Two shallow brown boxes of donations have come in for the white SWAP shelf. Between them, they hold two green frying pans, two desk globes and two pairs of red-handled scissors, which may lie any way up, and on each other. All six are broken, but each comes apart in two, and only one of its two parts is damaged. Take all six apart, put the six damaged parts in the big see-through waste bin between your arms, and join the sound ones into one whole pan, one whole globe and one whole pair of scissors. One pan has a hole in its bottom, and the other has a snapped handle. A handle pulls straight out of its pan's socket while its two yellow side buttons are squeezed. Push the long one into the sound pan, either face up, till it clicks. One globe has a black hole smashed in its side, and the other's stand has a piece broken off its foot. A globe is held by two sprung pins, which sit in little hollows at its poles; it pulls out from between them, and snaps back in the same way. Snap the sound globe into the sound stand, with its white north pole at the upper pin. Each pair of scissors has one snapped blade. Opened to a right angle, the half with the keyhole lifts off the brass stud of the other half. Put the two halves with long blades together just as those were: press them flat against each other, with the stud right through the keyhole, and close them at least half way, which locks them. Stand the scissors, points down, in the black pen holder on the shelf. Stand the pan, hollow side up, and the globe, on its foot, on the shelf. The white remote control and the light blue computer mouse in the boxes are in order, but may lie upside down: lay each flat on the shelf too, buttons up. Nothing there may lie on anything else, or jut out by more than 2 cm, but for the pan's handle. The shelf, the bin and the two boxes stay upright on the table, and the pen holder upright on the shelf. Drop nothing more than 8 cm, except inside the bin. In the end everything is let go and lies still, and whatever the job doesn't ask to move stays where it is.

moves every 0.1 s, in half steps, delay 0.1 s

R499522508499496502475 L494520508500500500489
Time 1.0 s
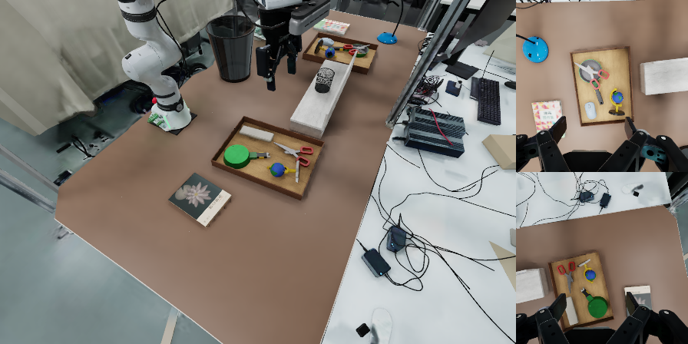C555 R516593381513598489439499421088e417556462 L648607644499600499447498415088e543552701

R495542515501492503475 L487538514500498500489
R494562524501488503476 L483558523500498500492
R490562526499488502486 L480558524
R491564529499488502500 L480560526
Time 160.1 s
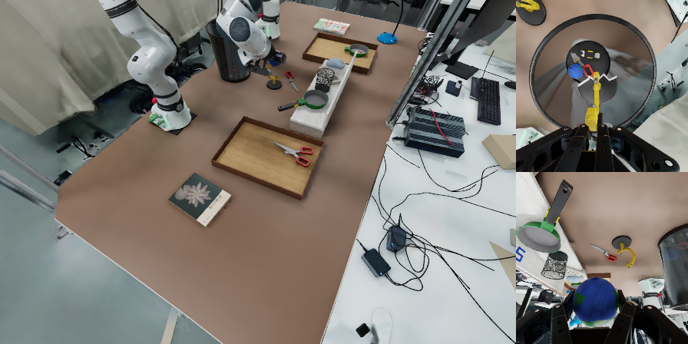C555 R520645505538564566413501549064e391549486 L466631597471594517408477467009e517550701

L495572498
L496568498
L497562497
L497536497
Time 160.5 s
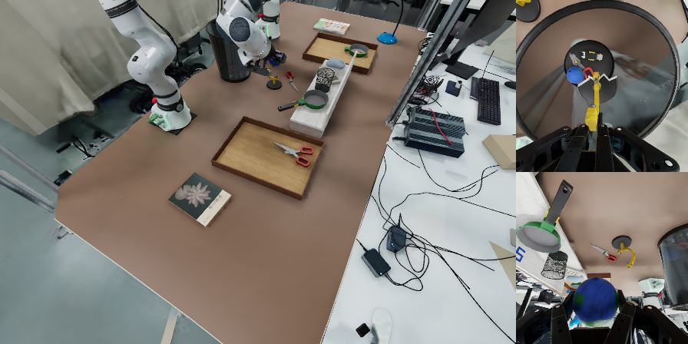C555 R520645505538564566413501549064e391549486 L466646597471594517408477467009e516550698

L497528497
L497528497
L497532497
L495528496
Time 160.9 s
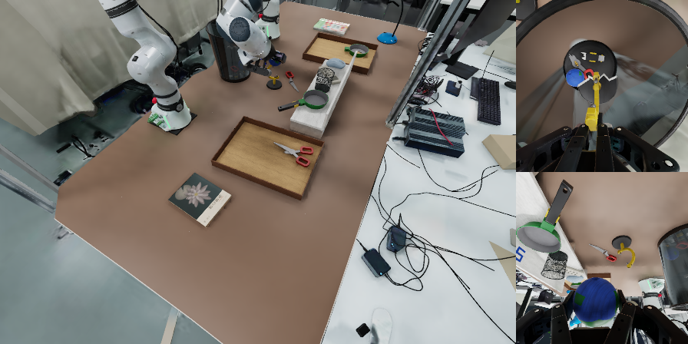C555 R520645505538564566413501549064e391549486 L466652597471594517408477467009e516550697

L497518497
L498518499
L497516497
L497512497
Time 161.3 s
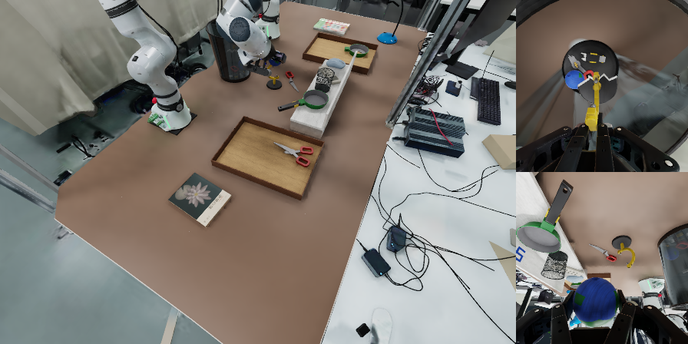C555 R520645505538564566413501549064e391549486 L466657597471594517408477467009e515551695

L497514497
L499516497
L497514497
L497504497
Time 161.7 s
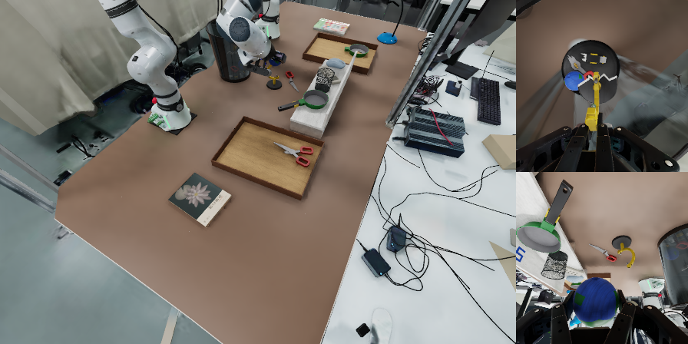C555 R520645505538564566413501549064e391549486 L466660597471594517408477467009e515551694

L496500498
hold
hold
hold
hold
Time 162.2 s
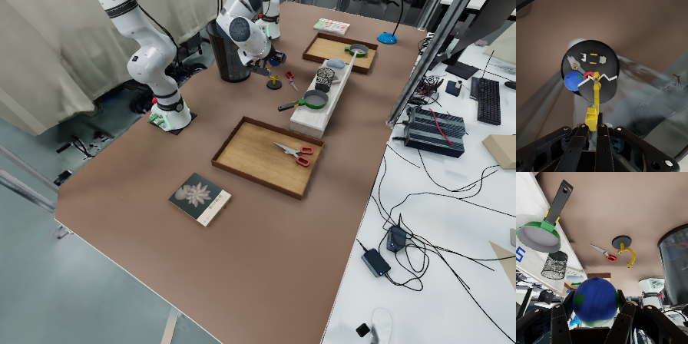C555 R520645505538564566413501549064e391549486 L465660597470594517408477467009e515551693

hold
hold
L499500497500500500540
L501500498500500500540
L500500500500500500540
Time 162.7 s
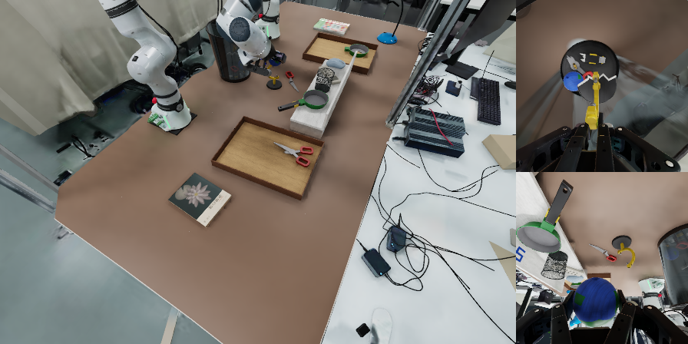C555 R520645505538564566413501549064e391549486 L465660597470594516409476467016e515551693

L500502500500500500540
L499502502500500500532
L500500500500500500523
L500500500500500500514
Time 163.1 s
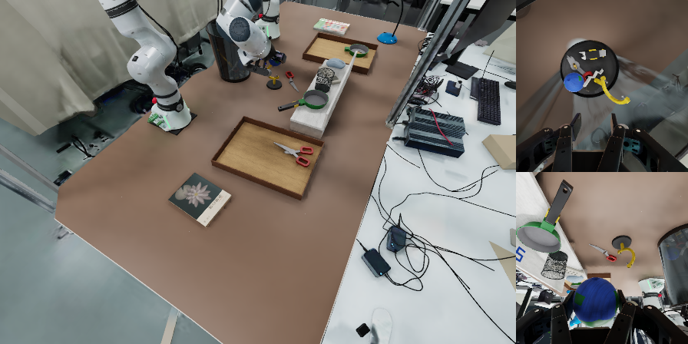C555 R520645505538564566413501549064e391549486 L465660597470594517408476467053e515551693

L500500500500500500505
hold
hold
hold
